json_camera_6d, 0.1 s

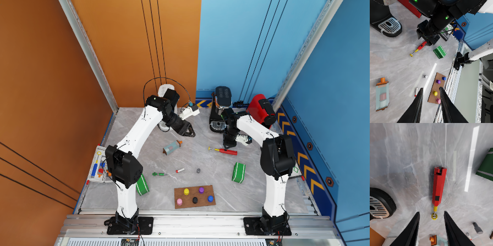R 240 122 947, -3 59 81, -16 79 -59, 45. L 30 50 764, 69 52 50, 40 31 -86, 31. Camera 877, 0 -64 -76
{"right": {"position": [0.240, 0.122, 0.947], "rotation": [0.987, 0.148, -0.069, -0.160, 0.793, -0.588], "gripper": 0.045}, "left": {"position": [0.030, 0.050, 0.764], "rotation": [0.603, -0.798, -0.003, 0.401, 0.306, -0.864], "gripper": 0.031}}

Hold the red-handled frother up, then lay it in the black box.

{"right": {"position": [0.245, 0.138, 0.949], "rotation": [0.988, 0.122, -0.092, -0.152, 0.758, -0.634], "gripper": 0.046}, "left": {"position": [0.034, 0.060, 0.760], "rotation": [0.620, -0.785, 0.012, 0.367, 0.276, -0.888], "gripper": 0.032}}
